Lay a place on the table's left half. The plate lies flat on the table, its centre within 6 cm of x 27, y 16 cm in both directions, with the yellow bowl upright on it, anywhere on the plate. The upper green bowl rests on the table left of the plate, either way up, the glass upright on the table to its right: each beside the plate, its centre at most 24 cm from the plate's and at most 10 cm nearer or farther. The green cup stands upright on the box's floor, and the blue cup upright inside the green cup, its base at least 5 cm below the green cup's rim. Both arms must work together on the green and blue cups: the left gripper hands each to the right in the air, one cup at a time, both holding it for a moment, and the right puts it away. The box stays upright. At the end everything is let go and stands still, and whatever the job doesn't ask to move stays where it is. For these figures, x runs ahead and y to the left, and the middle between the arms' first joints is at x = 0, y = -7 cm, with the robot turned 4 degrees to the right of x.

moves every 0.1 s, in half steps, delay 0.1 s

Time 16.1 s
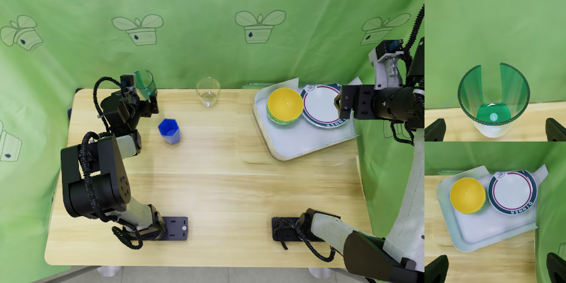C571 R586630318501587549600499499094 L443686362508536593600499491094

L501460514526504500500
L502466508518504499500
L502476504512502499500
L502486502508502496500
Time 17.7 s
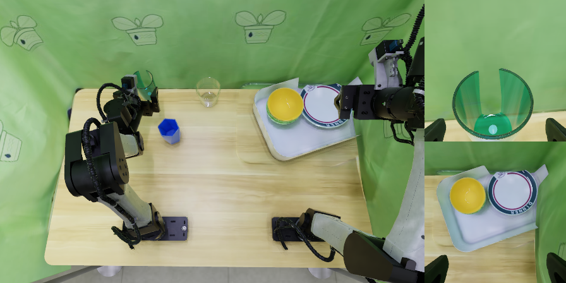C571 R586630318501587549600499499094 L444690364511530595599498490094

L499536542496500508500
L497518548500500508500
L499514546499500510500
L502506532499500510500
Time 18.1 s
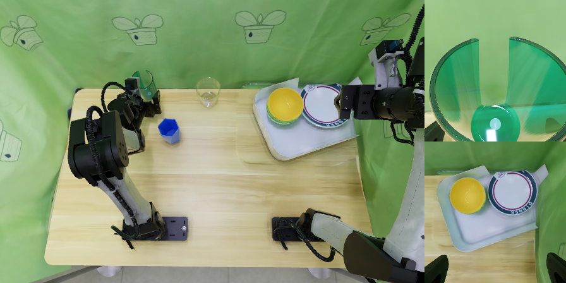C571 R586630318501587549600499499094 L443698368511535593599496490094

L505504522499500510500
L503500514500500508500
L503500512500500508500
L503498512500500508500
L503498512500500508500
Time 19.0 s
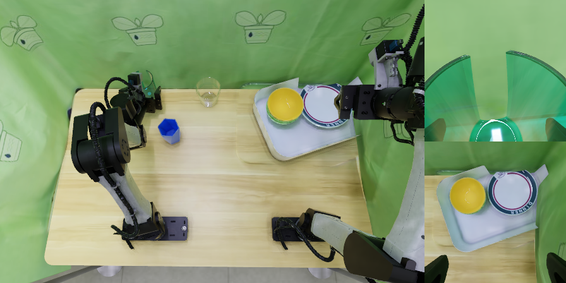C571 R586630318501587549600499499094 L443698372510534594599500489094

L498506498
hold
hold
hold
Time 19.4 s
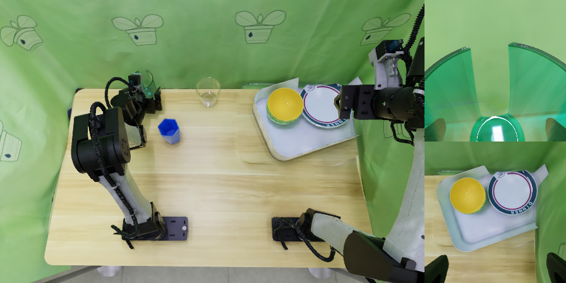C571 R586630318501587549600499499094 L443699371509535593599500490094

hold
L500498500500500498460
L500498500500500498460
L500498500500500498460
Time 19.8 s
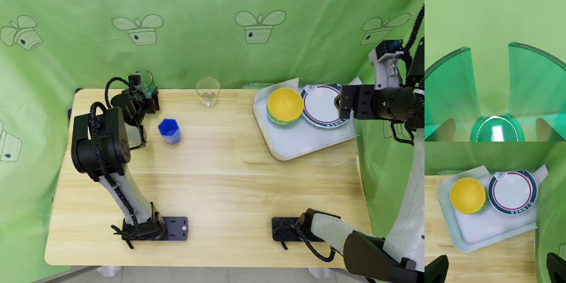C571 R586630318501587549600499499094 L443699371509536593599500490071

L500498500500500498460
L500498500500500498460
L500498500500500498460
R490504501502490502500 L502476500
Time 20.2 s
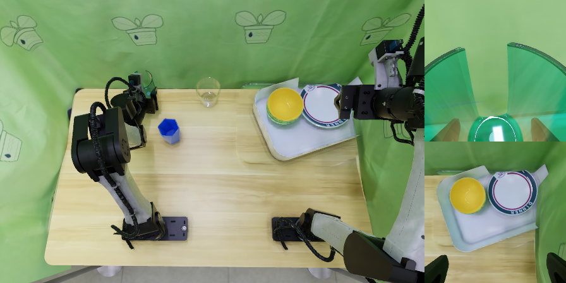C571 R586630318501587549600499499094 L443699371509536593599500490067

R478510503506480506500 L502454500
R458520505511462513500 L504422498
R438522506517448517500 L504390498502502500490
R425516507525436522500 L529358484508518500490
R417508511531428524500 L554346465508534500490
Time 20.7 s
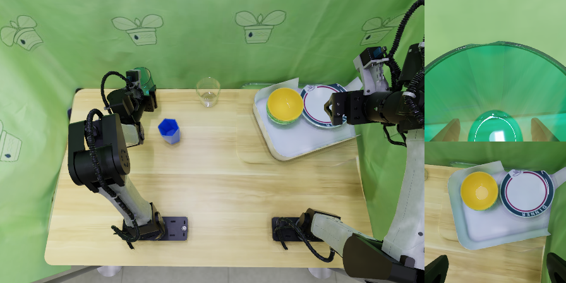C571 R580635318488587547599505515094 L443692370510538592599499489067

R413510513534424526500 L586362441504552500490
R409510512534420526500 L607380424502566500490
R409510510536420528500 L622418411500576500490
R407506510536420528500 L632446402498584500490
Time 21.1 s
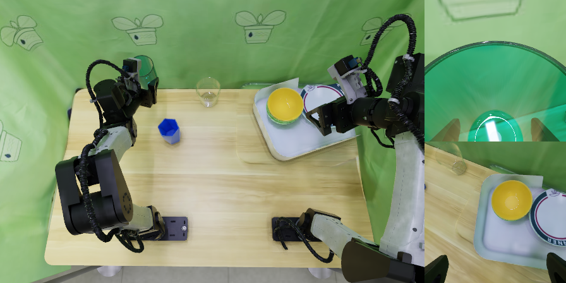C571 R570641320462580547587513548094 L453671364529535589595500469067

R405512510534420530500 L641470394498588500490
R405518510532418530500 L645478391500590500490
R403522506528418532500 L645476389504590498490
R404522502528418534500 L639472386508590498490
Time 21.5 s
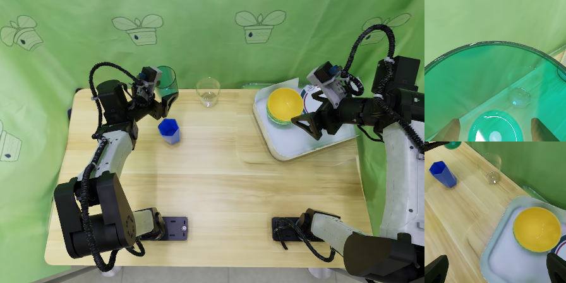C571 R559645322438569538562514577094 L472669350560538570576497436067

R406520498528420534500 L635474386510590497490
R406520494528420536500 L631480384510590495490
R414514491524426534500 L631492382508588493490
R421504487522432533500 L629508382504586492490
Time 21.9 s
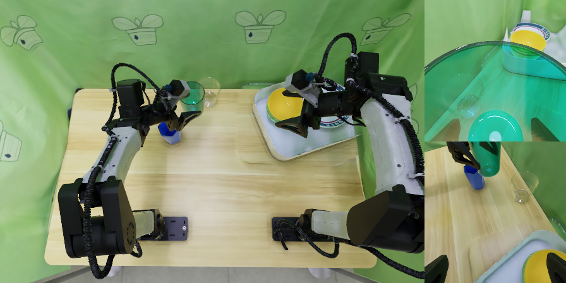C571 R546652325420558516526509596094 L493668336584538540543499410067

R439488486518446529500 L624516405500566492490
R451480483512460527500 L617510429498548492490
R467476482505476522500 L591496457500526492490
R477474483499486518500 L567490480500514492490
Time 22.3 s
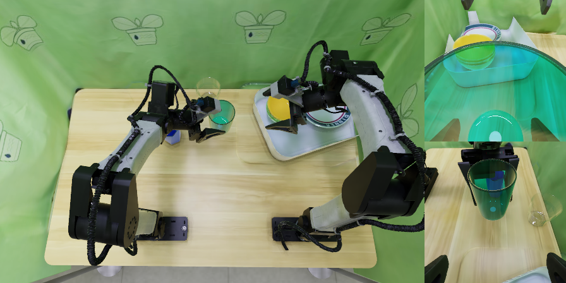C571 R538656325414551499499499600094 L513671324592538510511500401067

R483474483493494516500 L534492496498504494490
R485476485491496513500 L516498499
R485478487489498513500 L506500496
R487478487487498513500 L504498494
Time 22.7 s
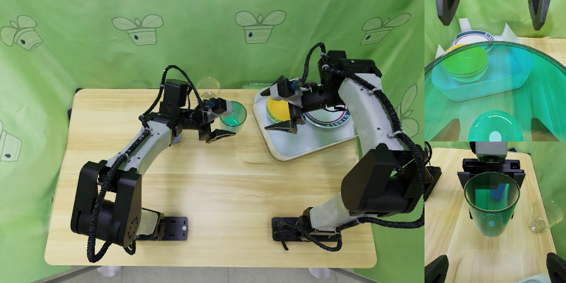C571 R537655325413549498495495600094 L519670323593536507507501400067

R489482487487498511500 L504500492
R493488490490500507500 L504500492
R497494490492500504500 L504500492
R498496494 L503502490
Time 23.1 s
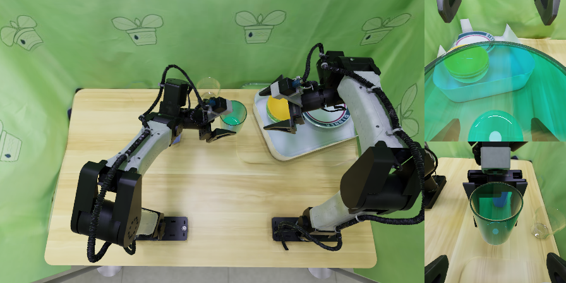C571 R536653324410544495494499600094 L519669323593536508508501400067

L500502492
L500502492
L500498494
L500498496
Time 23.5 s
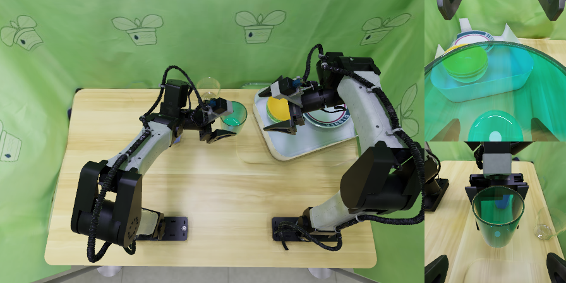C571 R536652323410544494494501600094 L519670323593536507508500400067

L500496496
L500496496
L500496498
hold
hold
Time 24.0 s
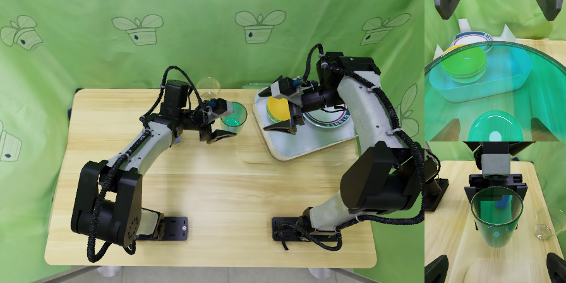C571 R536652323410544495494501600094 L519670322593535507507499400067

hold
R484508501
R468514500
R450522499
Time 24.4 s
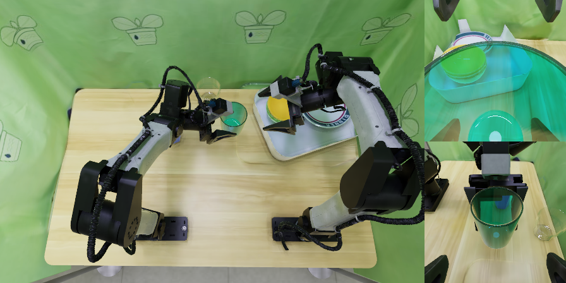C571 R535652323410544494493501600094 L519670322594535506507499400067

R442528496
R444518499504506500500
R448504503508506500500
R451496507510508503500
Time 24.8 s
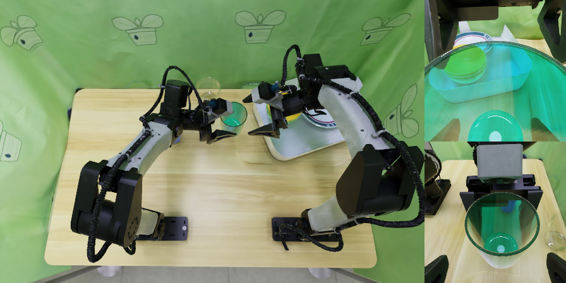C571 R525658322411544490491505599094 L519670322594535506507499400067

R453496507510508503500
R458498505508508500500
R461494508510506501500
R479494509510506501500
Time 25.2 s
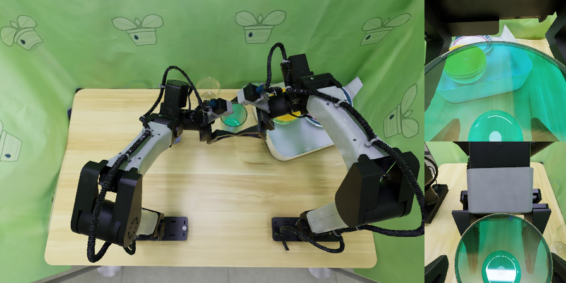C571 R517658321411544490491505600094 L519670322594535506507499400067

R494496508510506499500
R504496506510506499500
R506496504510506499500
R506496502510504499500
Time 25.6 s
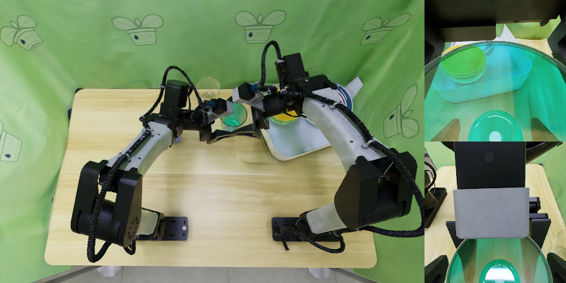C571 R514658322410543491492506600094 L519670322594535506507499400067

R506496500510504499500
R506496500510504499500
R504496502508502498500
R502500504
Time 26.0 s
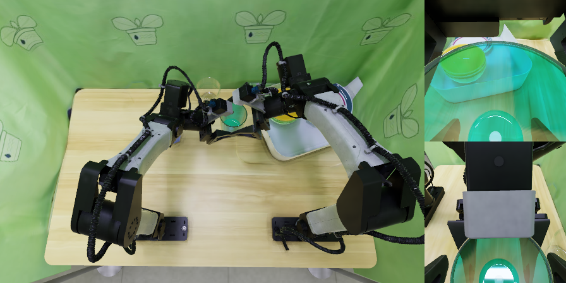C571 R515657322410544493493502600094 L519670322593535506507499400067

R502502504
R502504502
hold
hold
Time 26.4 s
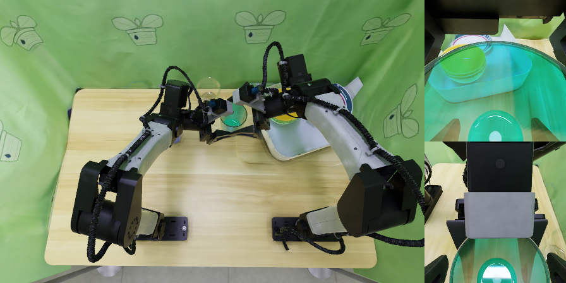C571 R515657322410544494494500600094 L519670322593535506507499400067

R500502500498500500460
R500502500498500500460
R500502500498500500460
R500502498498500500460
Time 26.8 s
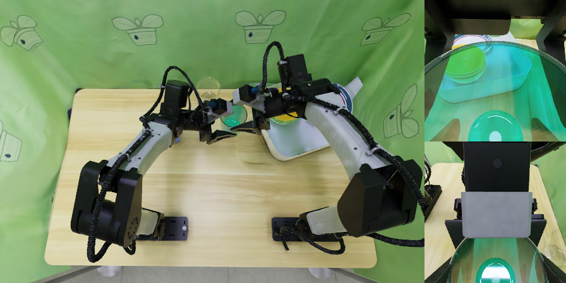C571 R515657322411544495494500600072 L519670322594535506507499400067

R500502498498500500460
R500502498498500500460
hold
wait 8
L500500502500498500528
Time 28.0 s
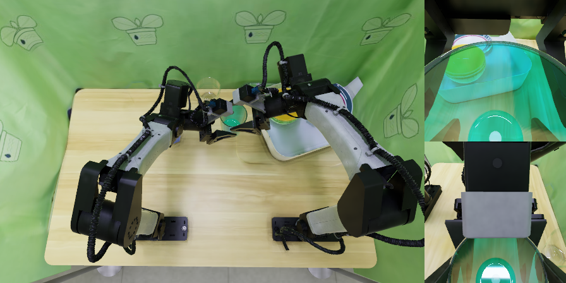C571 R515657322411544495494500600072 L519670322594535506507499400067

L500500500500498500528
L500500502500498500525
hold
L500506502
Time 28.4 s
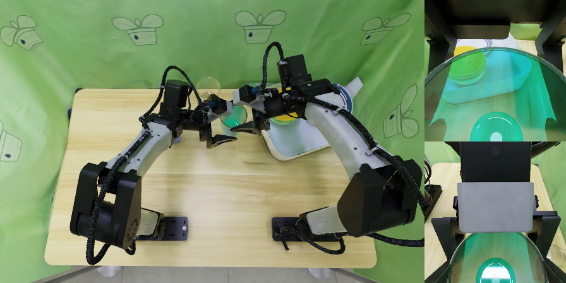C571 R515658322411544494494500600072 L519669322594535506507499400093

L500506502
R518500503 L482506499
R536498504 L464508498
R556498503 L448508493
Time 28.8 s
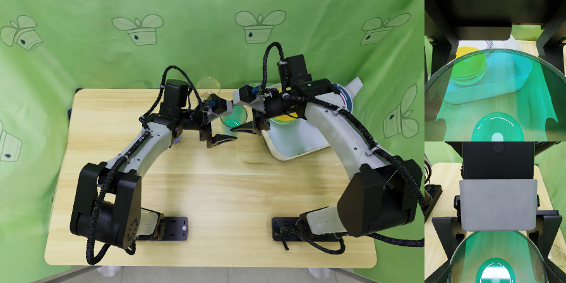C571 R516658322411545494494501600072 L519669322594534507508500400093

R568496506 L439506488
R584490503502512504490 L435490480498504498500
R596484498504524504490 L433478476498504496500
R605482488504544506490 L429440474498494494500
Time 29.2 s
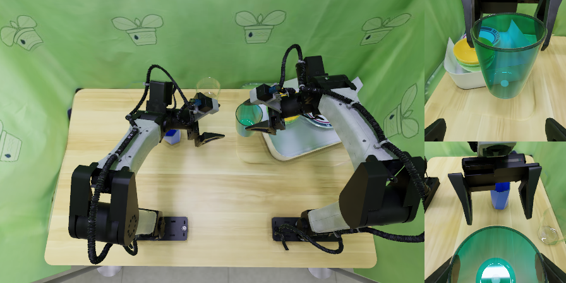C571 R528660324411547500501502600072 L508670325593536511512501401093

R604478476506556506490 L426404471498486492500
R599472480508564504490 L416384471499472488500
R600470496510570503490 L407384474497462484500
R606478506508574502490 L393440475491450481500
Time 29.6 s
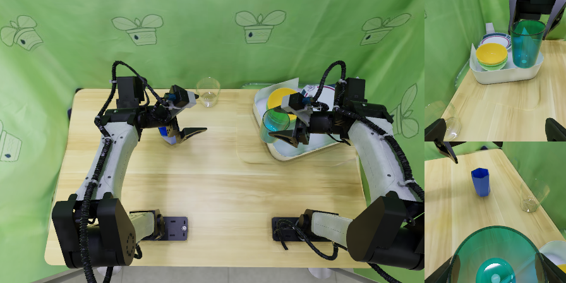C571 R546660319415546526531503595072 L494654325590533527526508404093

R610486509506576500490 L385488481487444477500
R596510510506566498490 L403564482483450477500
R581530511506554496490 L424612491487460479500
R551554515506534496490 L446630497493472484500
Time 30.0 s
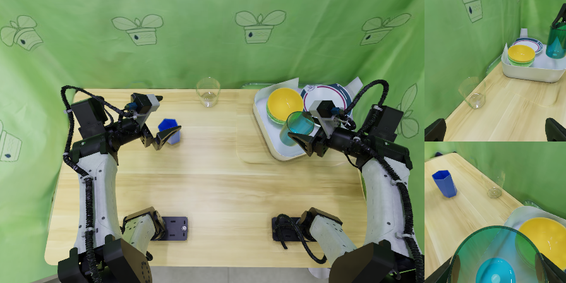C571 R561661317430545556564504577072 L475653323579528554555504417093

R533564518508520494490 L452624503503478488500
R521562521512508493490 L457602509506482492500
R519560523514506493490 L465588508508486494500
R519554525515504491490 L476558507510492497500
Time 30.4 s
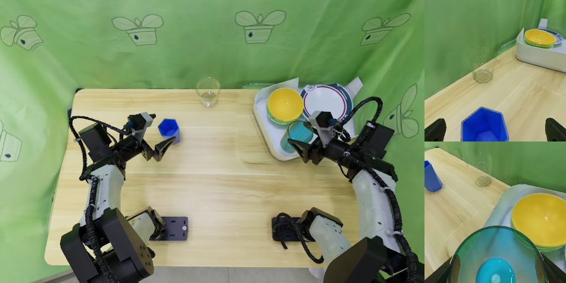C571 R564674316435546561571508570072 L467674322572527564567497426093

R519550523515504491490 L482540503510494499500
R519532525517502491490 L492520500508498498500
R517522523515502491490 L500514494504500496500
R517514521515502491490 L504512492500502494500
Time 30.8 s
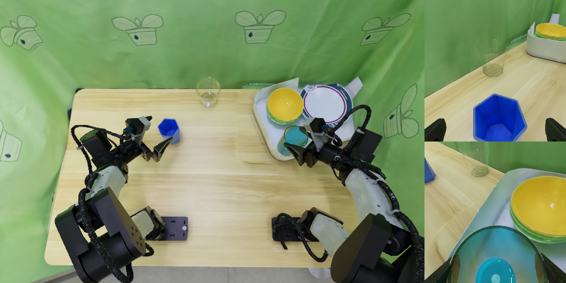C571 R565683316436546561571508570072 L464679324569525568570502429093

R515510519514502493490 L507516488496502492500
R513506515512502493490 L507518486494502492500
R513500515510502495490 L509518485493502492500
R511500511508502494490 L507514488493502492500
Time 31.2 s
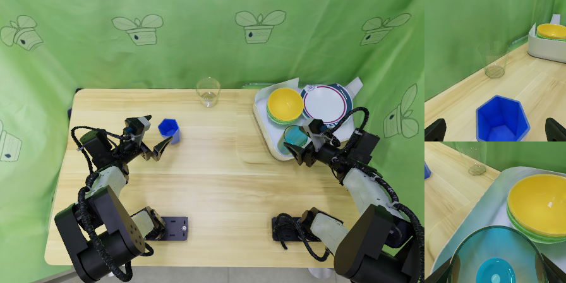C571 R565685317436545563571504570072 L464679324569523569570503429093

R511500511506502494490 L504508492496502494500
R509500509506502494490 L502504496
R509500509504502496490 L502502496
R509500509504502496490
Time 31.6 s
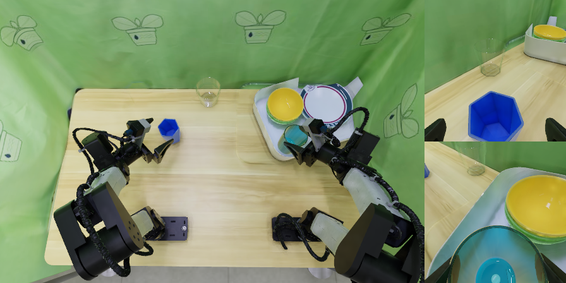C571 R566685318436544563572503570072 L464681323570523568570499428093

R508498506
R506498504
hold
hold
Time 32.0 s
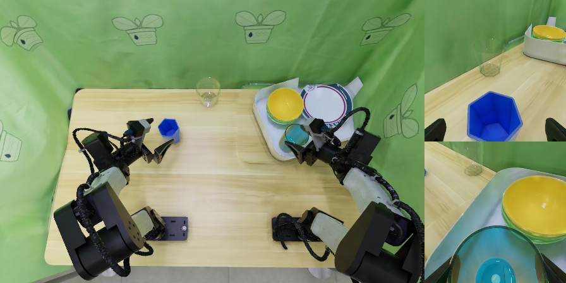C571 R566686318437544564572502569072 L464681323570523567569499428093

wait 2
R500498500500500498524
R500498500500500498524
R502496500500500498521
R500496500
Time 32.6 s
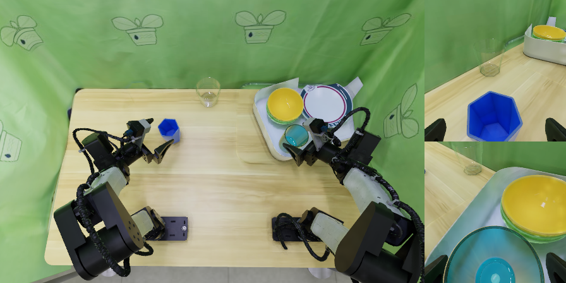C571 R567686318438544565572501569093 L464681323570523567569499428093

R502488496
R504480494
R508470493
R511460491
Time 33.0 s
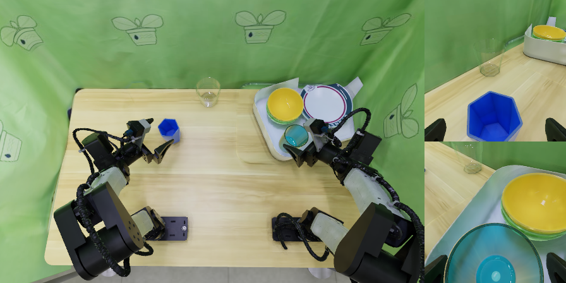C571 R567685318438545564573502569094 L464681323570523567569499428093

R509458489
R503458484
R503448482496502508500
R507434484491510511500
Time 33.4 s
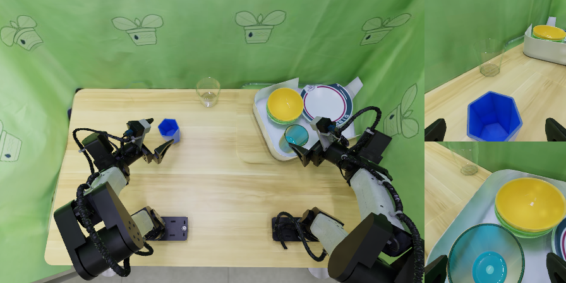C571 R570681317441546566574499567094 L464681323570523567569499428093

R510442493483528517494
R514460501471542522494
R518490507458556528492
R521506513452566529495
